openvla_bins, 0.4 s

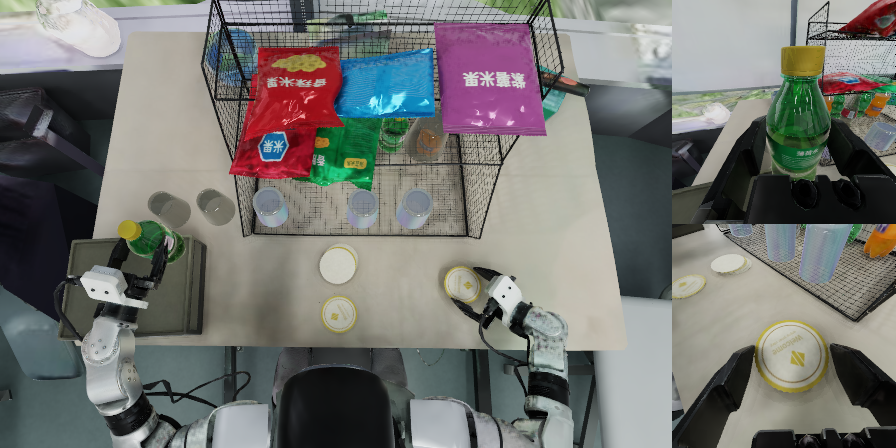R 277 132 794, -63 -35 69, 65 -73 22, 78. L -309 25 614, 18 -94 30, 98 17 -6, 53. Camera 843, -1 -26 -96

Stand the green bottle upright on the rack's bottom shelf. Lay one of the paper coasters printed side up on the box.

118 123 126 128 126 120 205 164 120 128 127 129 132 145
